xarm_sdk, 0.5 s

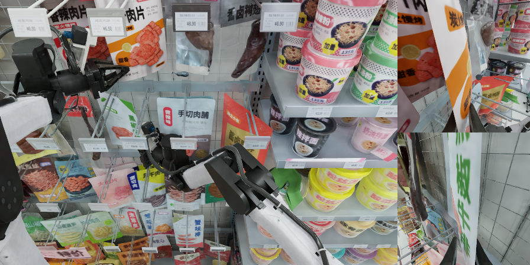R 517 217 1279, 63 77 -7, 77 -63 -1, 17. L 464 196 1588, 51 -86 -1, -86 -51 2, 11. Camera -104 13 1908, 73 0 -68, 0 -100 0
right.set_servo_cartesian([516.7, 217.2, 1279.3, -175.9, -85.8, 46.5])
right.set_gripper_position(156)
left.set_servo_cartesian([463.6, 196.3, 1587.8, 115.4, -88.4, 5.2])
left.set_gripper_position(98)

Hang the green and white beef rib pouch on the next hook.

right.set_servo_cartesian([498.4, 218.6, 1282.7, -172.8, -86.1, 52.6])
right.set_gripper_position(94)
left.set_servo_cartesian([460.8, 202.3, 1588.6, 118.5, -88.6, 1.3])
left.set_gripper_position(97)
